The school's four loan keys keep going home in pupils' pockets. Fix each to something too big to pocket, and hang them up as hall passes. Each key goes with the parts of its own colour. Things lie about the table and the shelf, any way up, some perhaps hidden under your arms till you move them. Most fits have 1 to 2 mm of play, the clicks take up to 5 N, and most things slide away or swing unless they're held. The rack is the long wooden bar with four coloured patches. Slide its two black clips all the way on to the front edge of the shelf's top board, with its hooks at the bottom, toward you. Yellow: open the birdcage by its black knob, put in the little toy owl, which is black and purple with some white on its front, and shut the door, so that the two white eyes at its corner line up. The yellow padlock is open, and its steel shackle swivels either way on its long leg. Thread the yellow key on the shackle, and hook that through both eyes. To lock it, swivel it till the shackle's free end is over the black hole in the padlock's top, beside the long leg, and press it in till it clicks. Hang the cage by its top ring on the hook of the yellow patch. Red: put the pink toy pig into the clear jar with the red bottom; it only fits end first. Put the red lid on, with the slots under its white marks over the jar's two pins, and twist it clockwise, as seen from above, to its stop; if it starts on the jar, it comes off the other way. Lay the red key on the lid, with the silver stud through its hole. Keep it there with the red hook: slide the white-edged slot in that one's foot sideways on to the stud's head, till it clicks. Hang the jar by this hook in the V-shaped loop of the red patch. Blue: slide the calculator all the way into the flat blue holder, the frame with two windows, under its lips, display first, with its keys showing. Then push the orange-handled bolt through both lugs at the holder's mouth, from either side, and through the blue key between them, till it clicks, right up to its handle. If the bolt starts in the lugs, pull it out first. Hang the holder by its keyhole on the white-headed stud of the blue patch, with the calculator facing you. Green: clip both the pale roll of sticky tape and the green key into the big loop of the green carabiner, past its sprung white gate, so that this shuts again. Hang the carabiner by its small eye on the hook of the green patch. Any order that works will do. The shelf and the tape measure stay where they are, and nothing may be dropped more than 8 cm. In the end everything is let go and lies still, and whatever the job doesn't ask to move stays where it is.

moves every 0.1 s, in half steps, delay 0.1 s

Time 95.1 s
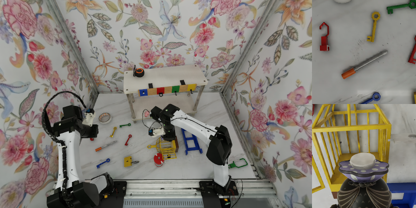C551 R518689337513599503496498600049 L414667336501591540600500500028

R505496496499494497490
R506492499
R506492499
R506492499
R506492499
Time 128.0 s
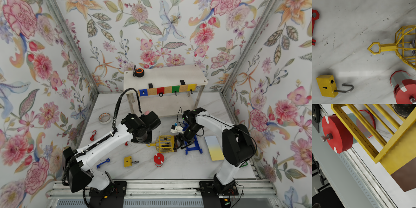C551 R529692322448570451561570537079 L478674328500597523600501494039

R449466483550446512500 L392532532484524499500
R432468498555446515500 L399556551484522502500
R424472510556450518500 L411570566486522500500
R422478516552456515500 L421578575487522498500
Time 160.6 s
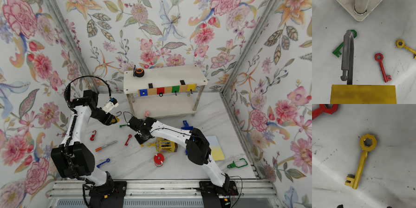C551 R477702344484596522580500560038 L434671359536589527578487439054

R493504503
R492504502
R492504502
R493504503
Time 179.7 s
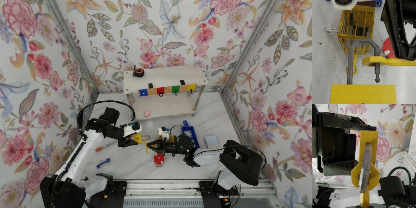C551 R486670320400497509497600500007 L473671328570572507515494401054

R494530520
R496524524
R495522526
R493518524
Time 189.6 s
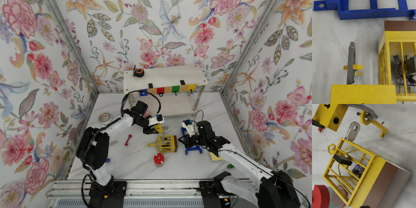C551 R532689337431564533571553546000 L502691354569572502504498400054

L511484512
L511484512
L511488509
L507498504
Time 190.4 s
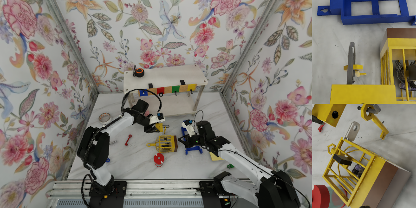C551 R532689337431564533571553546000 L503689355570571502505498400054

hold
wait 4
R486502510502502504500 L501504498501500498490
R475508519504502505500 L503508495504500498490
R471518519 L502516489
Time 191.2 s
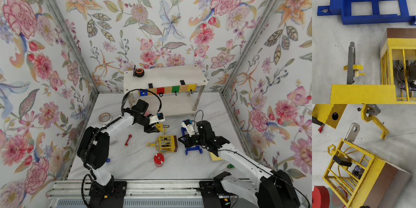C551 R532690338430564533571554546000 L503689356570571502505498400054

R473522511503500502500 L501522481
R486522507 L499524476
R493520507503502499500 L498516477501500498490
R500518507 L497510479
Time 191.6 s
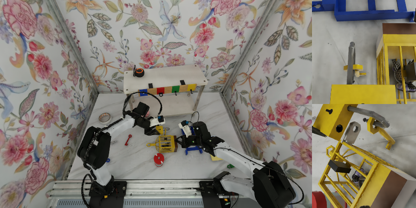C551 R528694338429563532569555546000 L504694353570571501504496400054

R501516506 L498504482
R503512502 L498500484
R503512502 L498496489
R505514503 L497494493
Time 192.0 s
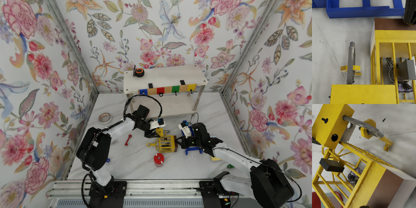C551 R528697338429563532570555546000 L504696350570571500504496400054

R505512503 L495492497
R506514502501502498500 L495492497
R508520498 L494494494
R509522497 L494494494
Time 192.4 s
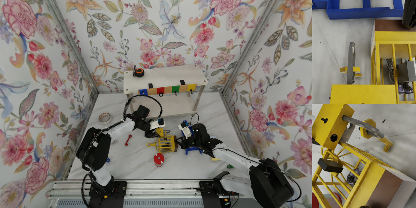C551 R528697338428562533569555547000 L504696350571571501504497400054

R508522496496502495500 L495494497
R509522494494502494500 L497498501
R510522492493502493500
R512522493493502493500
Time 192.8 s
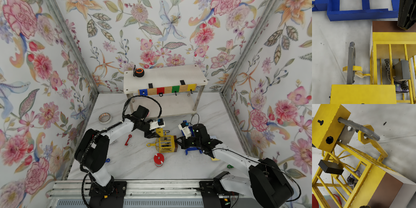C551 R528697339428560533568555548000 L504695349571570502504498400054

R510522492493502493500
R510522492493502493500
R510522492493502493500
R510522492494502494500
R510522492494502494500
R510522492493502493500
R510522492493502493500
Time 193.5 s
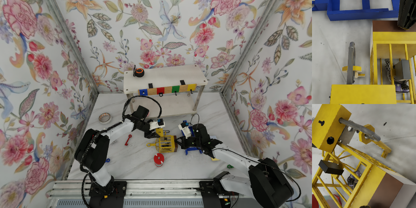C551 R528697339428560533568555548000 L504695350571570502504498400054

R510522492493502493500
R510522492493502493500
R510520492493502493500
R510520492493502493500
R510522492493502493500
R510522492493502493500
R510522492493502493500
R510522492493502493500
R510522492493502493500
R510522492493502493500
R510522492493502493500
R510522492493502493500
R510522492493502493500
R510520492493502493500
R510522492493502493500
R510522492493502493500
R510522492493502493500
R510522492493502493500
R510522492493502493500
R510522492493502493500
R510522492493502493500
R511522491493502493500
R510522492493502493500
R511522491493502493500 L497500498
R511522491493502493500 L495500497
R511522491493502493500 L492500497
R511522491493502493500 L492498494
R511522491493502493500 L491498496
R511522491493502493500 L488496497
R511522491493502493500 L488496497
R510522492493502493500 L492494494
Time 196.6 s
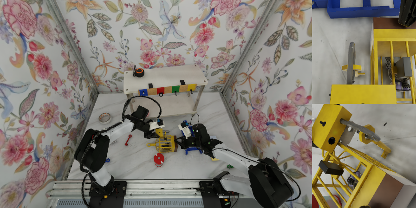C551 R528697339427560533568555548000 L503696350571571502505498400054

R511522491493502493500 L493494493
R511522491493502493500 L496494492
R511522491493502493500 L496494492
R511522491493502493500 L496496492
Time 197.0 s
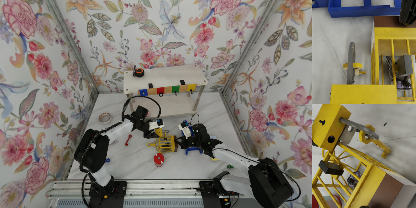C551 R528697339427560533568555548000 L502696350571571502505499400054

R511522491493502493500 L496498495
R511522491493502493500
R511522491493502493500
R511522491493502493500
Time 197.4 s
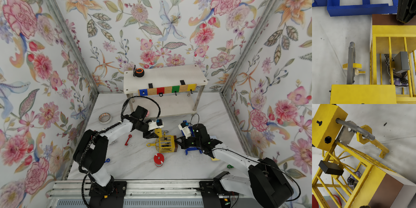C551 R528697339427560533568555548000 L502695349570571502505499400054

R511522491493502493500 L503498499
R510522492493502493500
R511522491493502493500
R511522491493502493500
R511522491493502493500
R510522492493502493500
R511522491493502493500 L502498501
R511522491493502493500
R511522491493502493500
R510522492493502493500
R511522491493502493500
R511522491493502493500
R511522491493502493500
R511522491493502493500
R511522491493502493500
R511522491493502493500 L500498500
R511522491493502493500 L497498501
R511522491493502493500 L496498499
R511522491493502493500 L493498500
R511522491493502493500 L490498501
R511522491493502493500 L490498501
R511522491493502493500 L488498499
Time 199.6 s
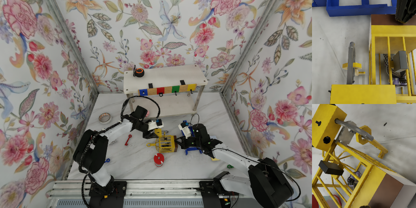C551 R528697339427560533568555548000 L501695349571571502505498400054

R511522491493502493500 L489498498
R511522491493502493500 L492498497
R511522491493502493500 L492500497
R511522491493502493500 L495500497
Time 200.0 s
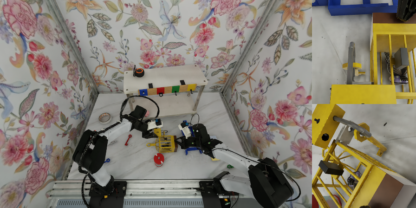C551 R528697339427560533568555548000 L500695349571571502505498400054

R510522492493502493500 L495502497
R510522492493502493500 L495500497
R511522491493502493500 L495500497
R511522491493502493500 L497502498
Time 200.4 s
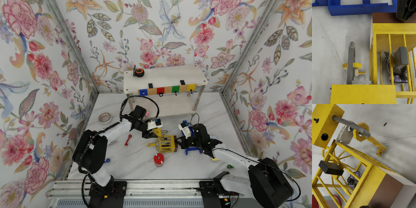C551 R528697339427560533568555548000 L500695349571570502504498400054

R511522491493502493500 L498504496
R511522491493502493500 L499504497
R511522491493502493500 L499504497
R511520491493502493500
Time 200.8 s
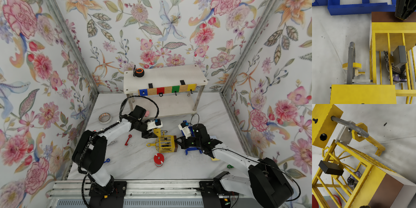C551 R528697339427560533568555548000 L500695349571570502504498400054

R511520491493502493500
R511520491493502493500
R511520491493502493500 L494502498
R509520489493502493500 L489502498
R509520489493502493500 L487500498500502500490
R511520491493502493500 L486498500
R511520491493502493500 L484498499
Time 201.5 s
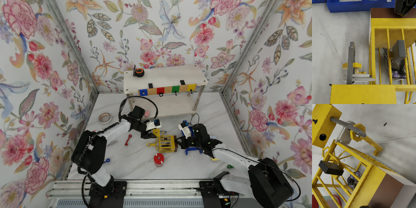C551 R528697339427560533568555548000 L498695349571571502504498400054

R509520489493502493500 L488498499
R509520489493502493500 L494498498
R509520489493502493500
R511520491493502493500
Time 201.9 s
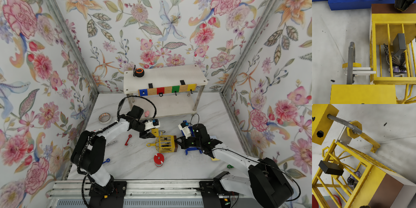C551 R528697339427560533568555548000 L497695349571571502504499400054

R511520491493502493500
R509520489493502493500
R509520489493502493500
R511520491493502493500
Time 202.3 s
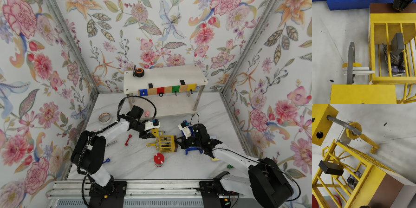C551 R528697339427560533568555548000 L496695349571571501503498400054

R511520491493502493500
R509520489493502493500 L497500508
R509520489493502493500 L496500514
R509520489493502493500 L497502522503500499490
R511520491493502493500 L500504529
R511520491493502493500 L504508534
R509520489493502493500 L506512538
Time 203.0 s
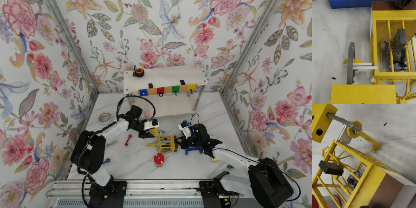C551 R528697339427560533568555548000 L495695350571570501503499400054

R509520489493502493500 L505518537
R511520491493502493500 L502522533
R511520491493502493500 L502524530
R509520489493502493500 L502528526
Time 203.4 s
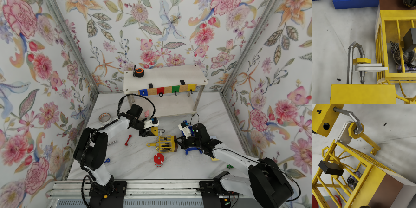C551 R528697339427560533568555548000 L496696353572569501503499400054

R509520489493502493500 L503528521
R511520491493502493500 L502530518
R511520491493502493500 L500532514499498504490
R509520489493502493500 L499534512
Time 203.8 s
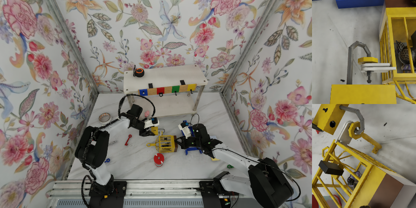C551 R528697339427560533568555549000 L496698354572569502503500400054

R509520489493502493500 L499532509497498505490
R511520491493502493500 L497530508497498505490
R511520491493502493500 L498530506497498505490
R509520489493502493500 L498528506497498505490
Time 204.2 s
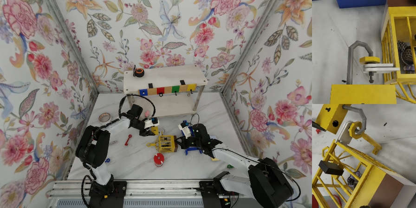C551 R528697339427560533568555549000 L496698355572569502503500400054

R509520489493502493500 L498528506497498505490
R511520491493502493500 L498528506497498505490
R511520491493502493500 L497524505497498505490
R509520489493502493500 L496516502
R509520489493502493500 L496508499
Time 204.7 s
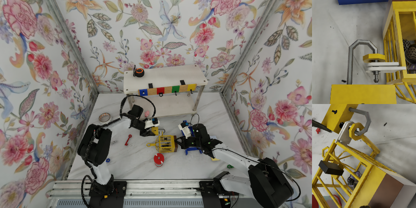C551 R528697339427560533568555549000 L496701356572569501503499400054

R511520491493502493500 L496506499
R511520491493502493500 L496504499
R509520489493502493500 L498504499
R509520489493502493500
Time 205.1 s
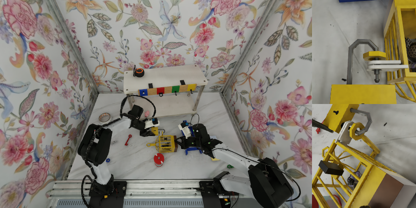C551 R528697339427560533568555549000 L496702356571570502503499400054

R511520491493502493500
R511520491493502493500
R509520489493502493500
R509520489493502493500
R519516472476500486500
R529512452458500480500
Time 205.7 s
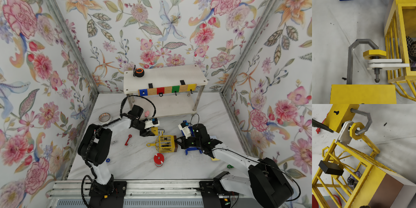C551 R528697339427560533568555548000 L496702356571570502503499400054

R530494462442502476500
R526476479436504477500
R512452508440504482500
R497430529446504491500
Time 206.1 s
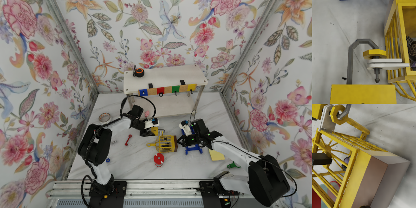C551 R531697338437575518576556532000 L496702356571571502503499400054

R487428530452504497500
R482436524454504501500
R480454513451504501500
R474464514450506503500
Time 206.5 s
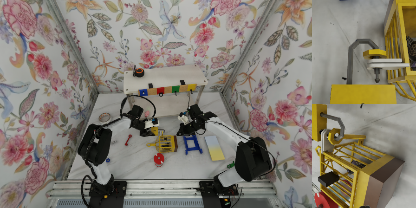C551 R531691346444583502582556515000 L496702356571571502503499400054

R468478519453508502500
R462486521453510502500
R455500521457510503500
R450510525460510502500
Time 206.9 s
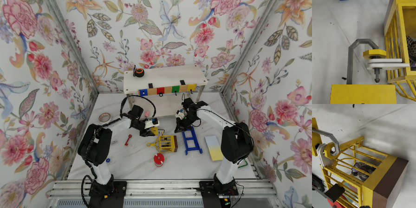C551 R528694352448584484585553499000 L496702356571571502504499400054

R450520517465508503500
R446524512469506503500
R447524503472504503500
R447524503474504502500
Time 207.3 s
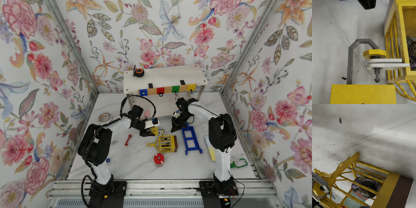C551 R523703356451582471587548487000 L496702356571571502504499400054

R457504503482504505500
R469486499488504507500
R478470497493504510500
R478464500498504511500
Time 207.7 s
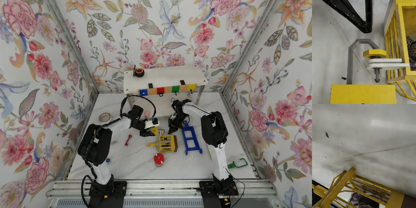C551 R520709356453581464588544483000 L496702356571571502504499400054

R477466502498504511500
R477466502498504511500
R480470501501502510500
R487480498500502507500
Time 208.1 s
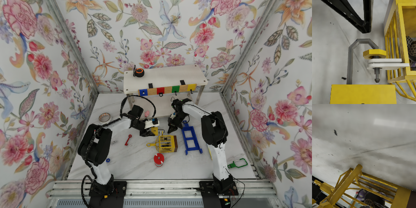C551 R518707357451579464587546481000 L496702356571571502504499400054

R493488496
R498490499
R500492500
R500492500
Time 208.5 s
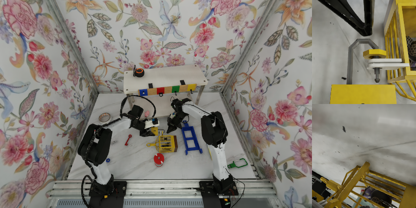C551 R517706356449578464586547480000 L496702356571571502504499400054

R502492501
R502494501
hold
hold
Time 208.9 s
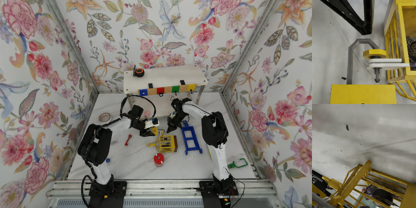C551 R517705356448578465586548480000 L496702356571571502504499400054

hold
R501504498
R501504498
hold
hold
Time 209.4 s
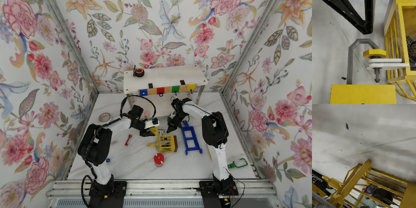C551 R517705356448578464586548480000 L496702356571571502504499400054

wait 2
R492502502 L503500502
R483502503 L509500504500498500490
R479500503 L512500503
R475500505 L516498506
R475500509 L519496508
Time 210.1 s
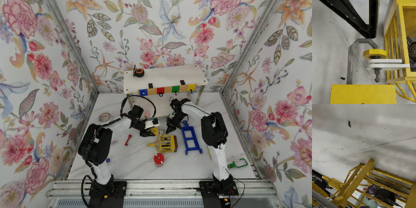C551 R515705355449578463586547481000 L496702355571571501504497400054

R472502513 L521496509
R472504513 L522494510
R466506511 L524494511507500500490
R466506511 L524494511507502500490
